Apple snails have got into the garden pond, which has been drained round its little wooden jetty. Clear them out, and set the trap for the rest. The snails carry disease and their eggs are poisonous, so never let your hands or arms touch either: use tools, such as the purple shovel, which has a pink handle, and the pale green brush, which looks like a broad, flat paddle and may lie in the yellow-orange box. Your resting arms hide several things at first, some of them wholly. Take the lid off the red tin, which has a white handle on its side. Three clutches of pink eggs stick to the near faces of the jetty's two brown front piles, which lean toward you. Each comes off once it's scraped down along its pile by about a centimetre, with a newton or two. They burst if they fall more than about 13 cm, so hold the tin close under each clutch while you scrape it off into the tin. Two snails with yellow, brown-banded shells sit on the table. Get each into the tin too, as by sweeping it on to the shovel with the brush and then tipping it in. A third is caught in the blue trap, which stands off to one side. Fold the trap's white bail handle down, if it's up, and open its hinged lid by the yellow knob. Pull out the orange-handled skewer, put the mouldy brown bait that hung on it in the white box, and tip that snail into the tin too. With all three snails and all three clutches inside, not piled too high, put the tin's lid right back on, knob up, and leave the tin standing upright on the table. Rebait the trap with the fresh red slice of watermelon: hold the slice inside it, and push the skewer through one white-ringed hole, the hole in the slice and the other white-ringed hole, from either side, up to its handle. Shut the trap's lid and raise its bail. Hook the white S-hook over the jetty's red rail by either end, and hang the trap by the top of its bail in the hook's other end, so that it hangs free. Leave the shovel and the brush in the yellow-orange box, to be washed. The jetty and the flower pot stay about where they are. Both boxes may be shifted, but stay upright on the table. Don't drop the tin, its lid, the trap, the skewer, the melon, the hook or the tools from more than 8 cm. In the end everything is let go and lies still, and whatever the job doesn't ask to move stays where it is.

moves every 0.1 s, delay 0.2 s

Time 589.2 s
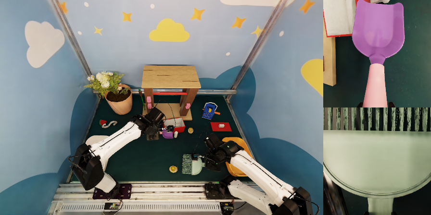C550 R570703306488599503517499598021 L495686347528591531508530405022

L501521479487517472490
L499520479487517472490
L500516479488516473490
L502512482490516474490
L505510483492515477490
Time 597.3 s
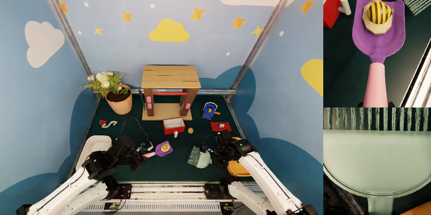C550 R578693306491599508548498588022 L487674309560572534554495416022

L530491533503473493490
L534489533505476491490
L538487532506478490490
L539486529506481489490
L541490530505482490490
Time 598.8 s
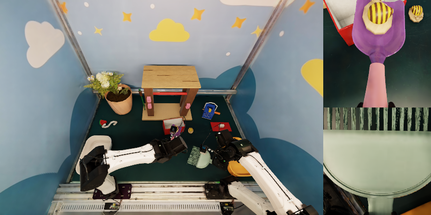C550 R578693306490599508548498588022 L521689337522573565596496471022

L517496512503491497490
L519498513503491498490
L516501510502493500490
L512502508502494500490
L510500507502495500490
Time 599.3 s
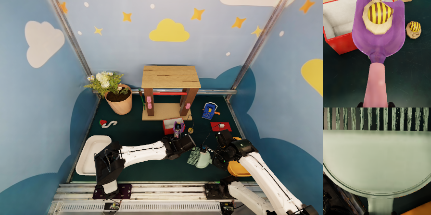C550 R578693306490599508548498588022 L527690341518571568598493481022

L509500507502495500490
L510499506502495501490
L510500506502495501490
L508500505502496501490
L505500503501498501490
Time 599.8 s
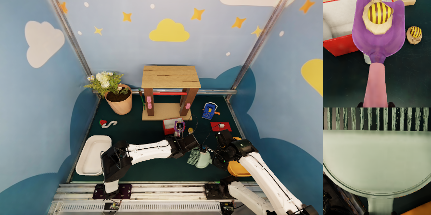C550 R578693306490599508548498588022 L530691343515571569599492487022

L503499502
L504498502
L504497502
L504497502
L503498502
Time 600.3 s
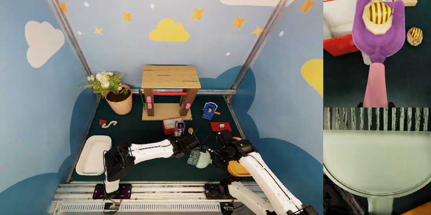C550 R578693306490599508548498588022 L531691344514571569599493488022

hold
hold
hold
hold
hold
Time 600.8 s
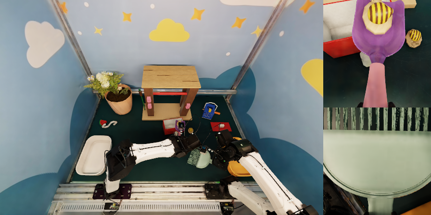C550 R578693306490599508548498588022 L531691344513571570599494488022

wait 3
L499497503496499495490
L498494505491499490490
L497490506487499486490
L496485508484499482490
L497479506483500479490
L500476503483501477490
L501477500482501477490
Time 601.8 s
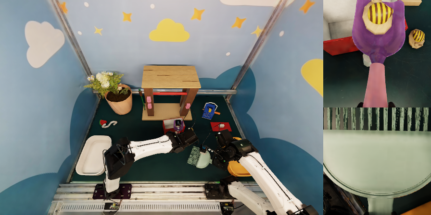C550 R578693306490599508548498588022 L529691348518577562598482494022

L502479499482502477490
L503479499482502477490
L503477499482502477490
L503476499483502476490
L504474498483502476490
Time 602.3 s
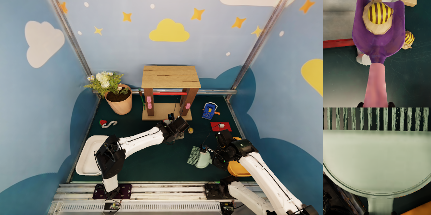C550 R578693306490599508548498588022 L526688351533582547592461504022

L505474497486501477490
L507475496487500478490
L508476495489499480490
L507478496490499481490
L506478497490498481490
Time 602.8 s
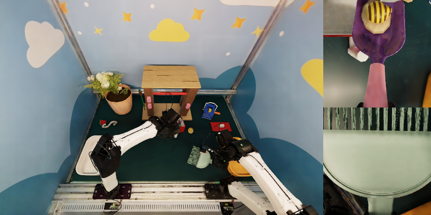C550 R578693306490599508548498588022 L525685353546581535582446517022

L505478498490497481490
L504479498490497481490
L503481497490497482490
L503482496490497482490
L503481496490497482490
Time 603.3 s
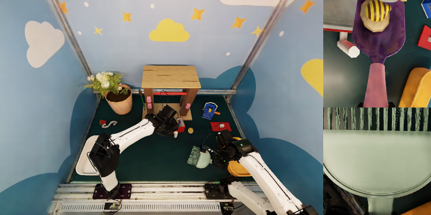C550 R578693306490599508548498588022 L526683355555578530572437530022

L503480497491497482490
L503479497491497482490
L502479497491497482490
L502479497491497482490
L502479497491498481490
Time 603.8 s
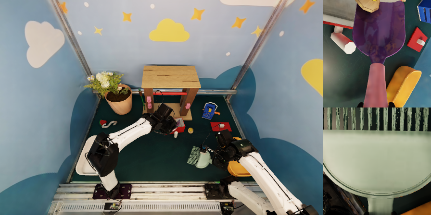C550 R578693306490599508548498588022 L525682356562573527560433544022

L503479497491498481490
L503480497491498482490
L503479496491498482490
L503480495494500485490
L502481493496501488490
